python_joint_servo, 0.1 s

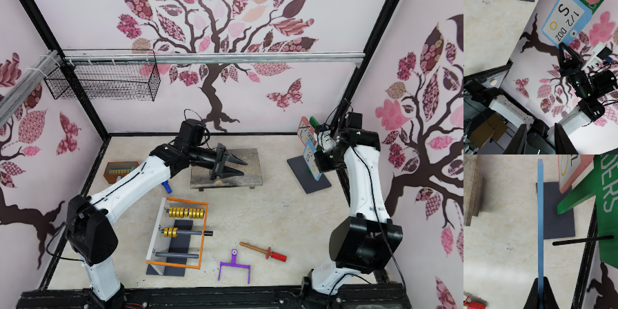R joints -13 94 99 -72 -7 -26, 365 -375 243, 41 3 -91, 21 -98 7, 4. L joints -36 107 98 -25 56 -96, 314 -92 299, -10 -94 -32, 55 -32 77, 29. Camera -124 -51 889, 64 -2 -77, -2 -100 0
right.servo_j([-0.232, 1.638, 1.731, -1.260, -0.121, -0.449])
right.gripper.move(0.004)
left.servo_j([-0.627, 1.865, 1.718, -0.444, 0.974, -1.681])
left.gripper.move(0.029)

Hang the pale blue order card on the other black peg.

right.servo_j([-0.233, 1.657, 1.734, -1.304, -0.114, -0.446])
right.gripper.move(0.000)
left.gripper.move(0.030)
